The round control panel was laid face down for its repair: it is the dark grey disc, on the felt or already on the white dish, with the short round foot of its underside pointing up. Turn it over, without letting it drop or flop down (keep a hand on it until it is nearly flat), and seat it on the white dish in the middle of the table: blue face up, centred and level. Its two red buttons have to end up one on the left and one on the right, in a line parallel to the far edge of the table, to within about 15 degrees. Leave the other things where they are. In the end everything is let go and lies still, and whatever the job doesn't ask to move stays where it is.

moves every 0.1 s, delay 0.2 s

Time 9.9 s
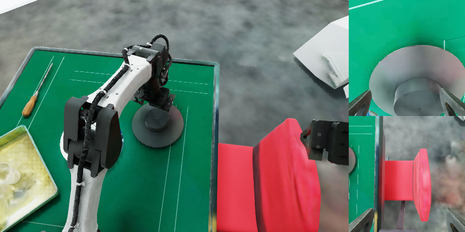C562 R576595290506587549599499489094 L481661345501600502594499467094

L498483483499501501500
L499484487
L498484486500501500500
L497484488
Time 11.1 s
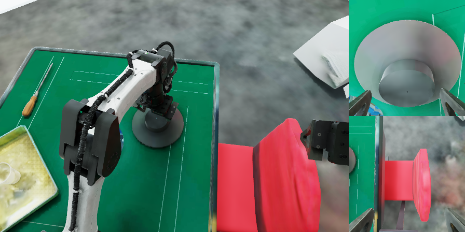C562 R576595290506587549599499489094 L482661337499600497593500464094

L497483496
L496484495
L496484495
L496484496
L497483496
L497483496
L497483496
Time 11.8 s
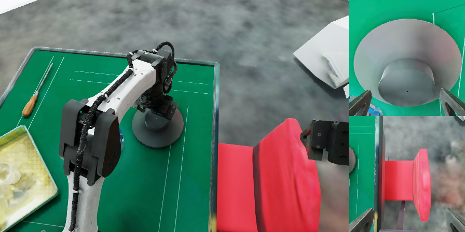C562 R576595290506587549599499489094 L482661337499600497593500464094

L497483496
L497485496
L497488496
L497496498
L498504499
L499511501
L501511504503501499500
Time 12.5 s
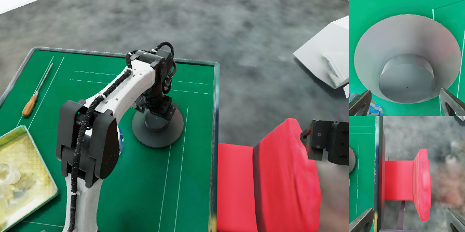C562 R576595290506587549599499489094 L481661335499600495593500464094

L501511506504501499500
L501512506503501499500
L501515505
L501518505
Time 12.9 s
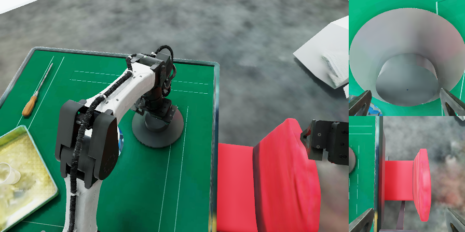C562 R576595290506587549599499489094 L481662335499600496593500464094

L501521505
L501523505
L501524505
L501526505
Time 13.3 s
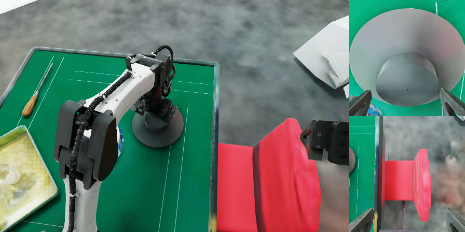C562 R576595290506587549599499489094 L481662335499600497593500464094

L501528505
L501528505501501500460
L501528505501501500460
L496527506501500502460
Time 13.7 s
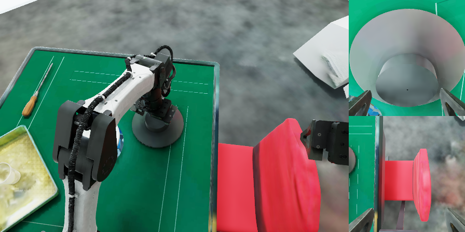C562 R576595290506587549599499489094 L482662334501600497593498464076

L497527504500500502460
L498527500498500501460
L500526500498501500474
L500525500498501500491
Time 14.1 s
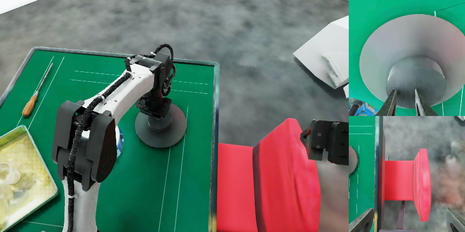C562 R576595290506587549599499489094 L482662336500600501593500464010

L499525498497500501500
L498525497496500501500
L498525497496500501500
L499525497496501501500
L499525498497501501500
L499525498497500501500
L499525498497500501500
L499525497496501501500
L499525497496501501500
L499525497496500501500
L499525498497501501500
L499525498497501501500
L499525498497500501500
L499525498497500501500
L499525497497501501500
L499525497496500501500
L500500500500500500500
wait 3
L501496502
L501491501
L502483501
L503477500499501500500
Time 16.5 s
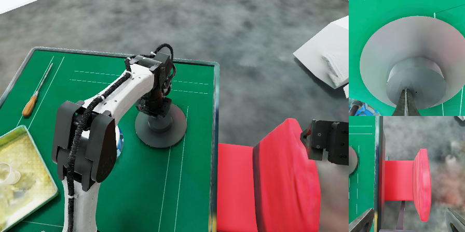C562 R576595290506587549599499489094 L482662337500600501593500464000

L506478497498502500540
L507483494497503501540
L506493490495503502540
L504499491494503502540
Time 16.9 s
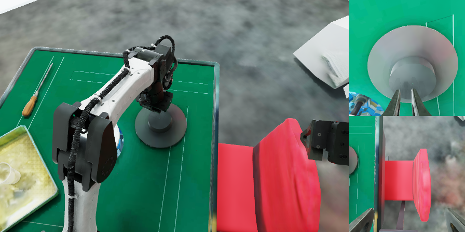C562 R576595290506587549599499489094 L484654338501600504593500463039

L501503493495502502540
L499505495496501501527
L498505496497501501511
L499504497
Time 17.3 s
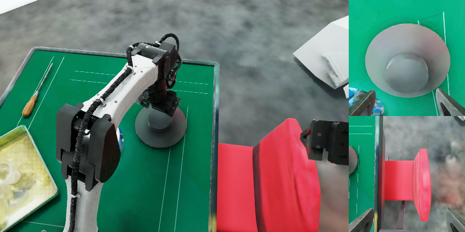C562 R576595290506587549599499489094 L485653337500600501592500461092

L499504497
L499504497
L499504497
L499504497
L499504498
L499504498
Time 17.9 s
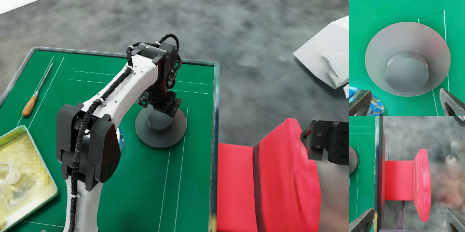C562 R576595290506587549599499489094 L485653337500600501592500461094

L500504498
L499504498
L499504498
L500507498
L499510498
L499518498
L499526497
L500532498
L502531502
L504527505
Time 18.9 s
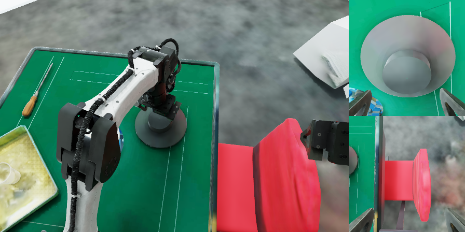C562 R576595290506587549599499489094 L484658334498600497592500461094

L504519506
L504518505501501499500
L503518503
L503521502
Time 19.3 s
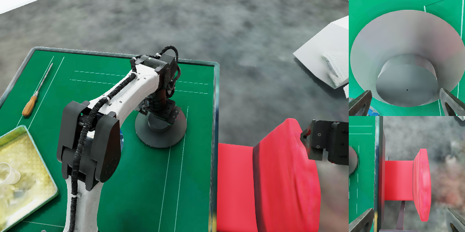C562 R576595290506587549599499489094 L484662334499600498592500461094

L502524502
L502526501
L502529501
L502532501
L502531501499501500460
L502531501498501500460
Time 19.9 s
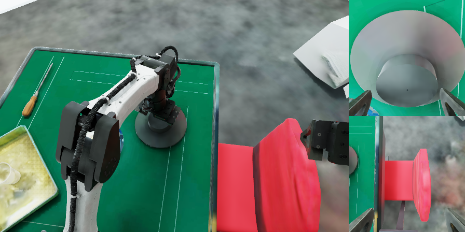C562 R576595290506587549599499489094 L484662334499600499592500461094

L498531502499500502460
L499529500497501502460
L499528499497501501460
L498528497496501501475
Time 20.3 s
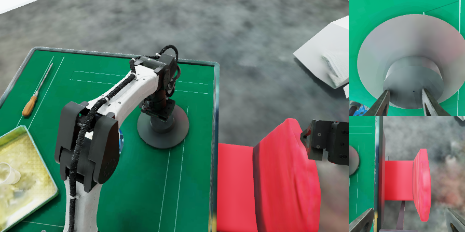C562 R576595290506587549599499489094 L485662336500600502592500461026

L498529495496501502492
L497529495495501502500
L497529494495501502500
L498529494495501502500
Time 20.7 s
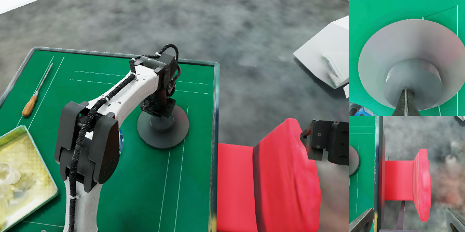C562 R576595290506587549599499489094 L485662337501600503592500461000

L498529494495501502500
L498528494495501502500
L498529494495501502500
L498529494495501502500
L498528494495501502500
L498529494495501502500
L498529494495501502500
L498529494495501502500
L498529494495501502500
L498529494495501502500
L498528494495501502500
L498528495495501502500
L498529494495501502500
L500500500500500500500
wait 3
L500498500
L500494500
L501489499
L502484498498501501500
L504486496497502501540
L505490493496502501540
L502499490495502502540
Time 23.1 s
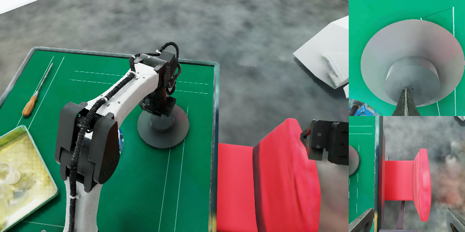C562 R576595290506587549599499489094 L486658337501600503592500461016

L500503491494501502540
L501503493495501502540
L501502496497501501527
L501501497498501500511
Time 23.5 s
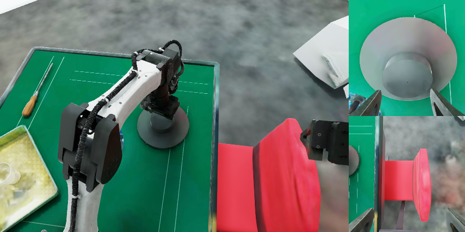C562 R576595290506587549599499489094 L487657335499600499591500459083

L500501498
hold
hold
hold
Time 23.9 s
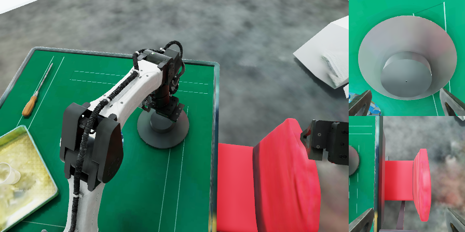C562 R576595290506587549599499489094 L487657335499600499591500459094

hold
hold
hold
hold
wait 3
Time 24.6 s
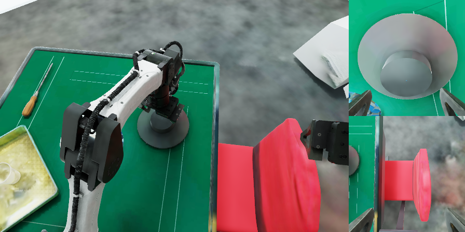C562 R576595290506587549599499489094 L487657334498600498591500459094

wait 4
L501502500
L501504500
L501510500
L500517500
L500522500
L501525500
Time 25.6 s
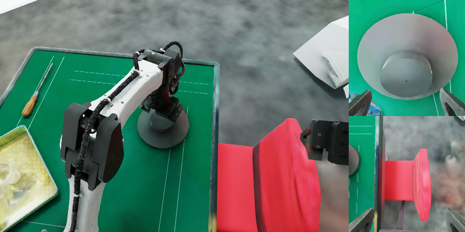C562 R576595290506587549599499489094 L487658334498600498591500458094

L502521502
L502518503
L502516503
L502516502
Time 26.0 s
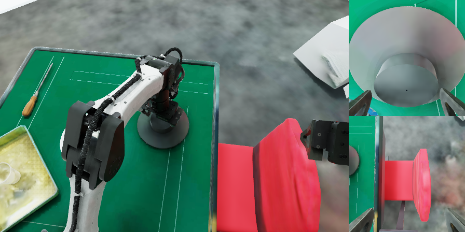C562 R576595290506587549599499489094 L486663334498600496591500458094

L502517502
L501517502
L500516502
L500513501
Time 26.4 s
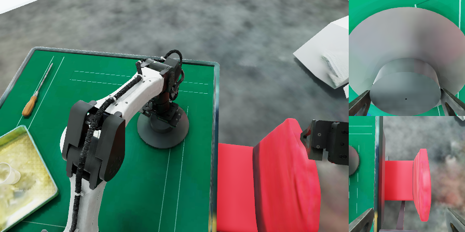C562 R576595290506587549599499489094 L487666334499600497591500458094

L500510501
L500508501
L500508501
L500508501
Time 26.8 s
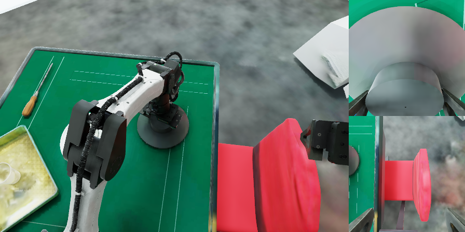C562 R576595290506587549599499489094 L487667334499600497591500458094

L499508501
L499508501
L499508501
L500508501
L500508500
L500507500
L499506500
L499506500
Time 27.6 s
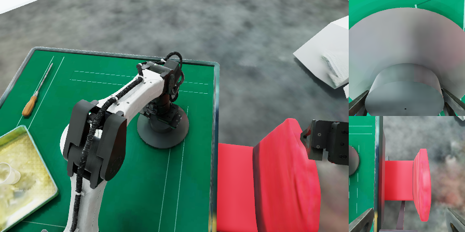C562 R576595290506587549599499489094 L487668334499600497591500458094

L499506500
L499506500
L499506500
L499506500
L499506500
L499506500
L498506499
L498506499500500501460
L498506499500499501460
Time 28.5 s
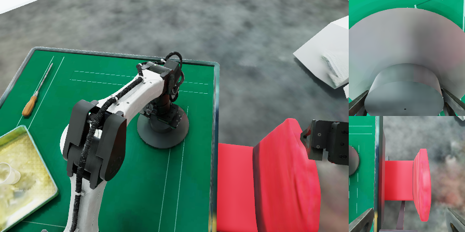C562 R576595290506587549599499489094 L487668334499600497591499458094

L498507499499499501460
L499507499499499501460
L499507499499499501460
L499507499
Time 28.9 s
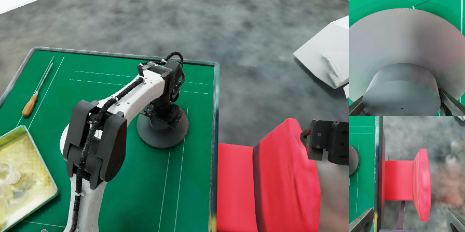C562 R576595290506587549599499489094 L487667334499600498591500458087

L499507500
L499507500
L499507500
L499507500
L499507500
L499507500
L499506499
L499507499
L499507498
L499507499
L499506498
L498506498
L498500498
L499494499
L499481499501500499490
L499468499503501497490
L499460499508503493490
L498453498512505488490
L499448498518507483490
L502443506523507479490
L507441514527508476490
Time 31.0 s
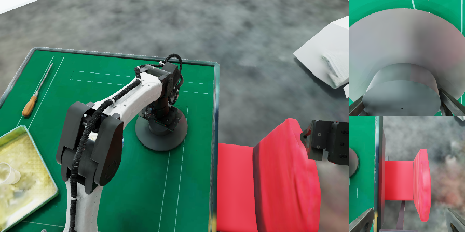C562 R576595290507587549599499489094 L485665329504600501589497454087

L510441518529509475490
R497500502501499500462 L512443518529509475490
R495500503501498500462 L512442518530510475490
R488500507503495501481 L513440519531510474490
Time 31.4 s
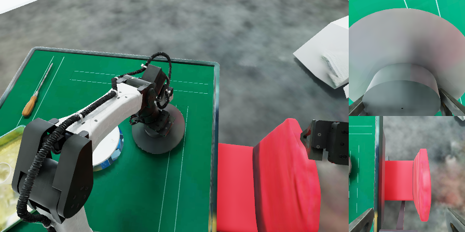C562 R576595290507587549599499489075 L483659327518597514586491449087

R481500511505493501500 L513438519532510473490
R474500516508490502500 L514435520533511473490
R470498518510488503500 L515433520534511473490
R468495520512488503500 L516431520534512473490
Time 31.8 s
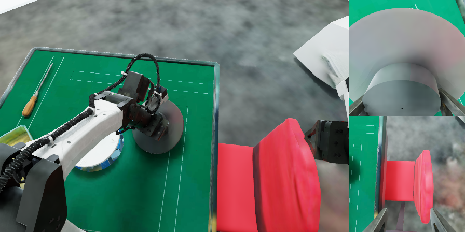C562 R571596292502586550600499497057 L482655325537588530580486442087

R467494522513488503500 L516429519535512472490
R466494522513487504500 L515427519536512472490
R476494517511492504500 L515431518532510478490
R476493517511492504500 L515428517533511478490
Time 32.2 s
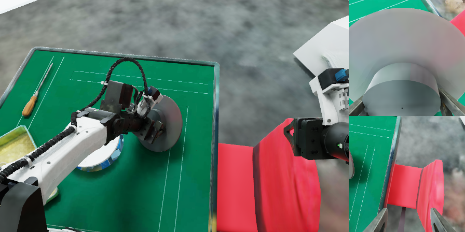C562 R562597296495583556600500509057 L482651325552576539575482436087

R473492518512490504500 L514425516535511477490
R467492520513488504500 L511423513537512475490
R475492516511491504500 L510427513532510479490
R475492516511491504500 L511423512534511479490
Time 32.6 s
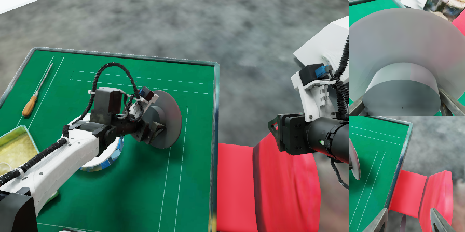C562 R555597301487578561598501519057 L483647326563562547569481430087

R483491512509494504500 L511426511530509483490
R476492514510491504500 L509426508532510481490
R472492516511489504500 L507424506534510478490
R466493519512487504500 L506421504536511476490
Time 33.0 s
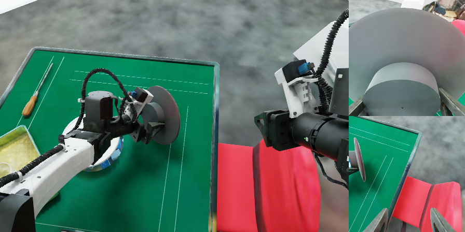C562 R549597304481574564597502526057 L484643327572548551564483425087

R474492515510490504500 L506426504532510480490
R476491516511490503500 L507426504532510482490
R477493516510490503500 L506432502531510483490
R475495515509490503500 L503440499528509484490
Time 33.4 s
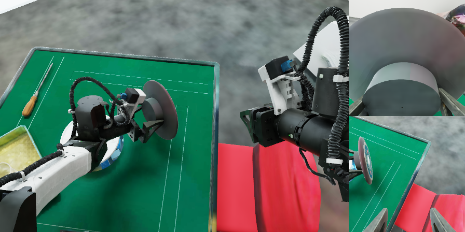C562 R542596308473569567594502535057 L484635328579527554559487420087

R477496514508490503500 L502444498525508487490
R480497514508491502500 L502445498524507490490
R482499513506492502500 L502446498523506492490
R483500512506492501500 L501452498521505493490
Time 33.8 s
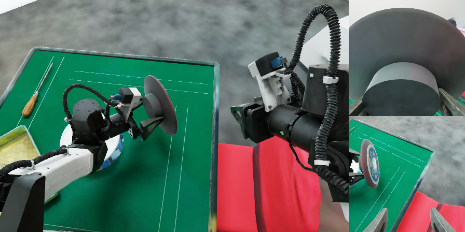C562 R536595310467564569591502541057 L484631329584513553554489417087

R486500510505493501500 L500457498518504494490
R487500509504494501500 L499464498514503495490
R487500509504494501500 L499468498512503496490
R487500508504494501500 L499472498510502497490
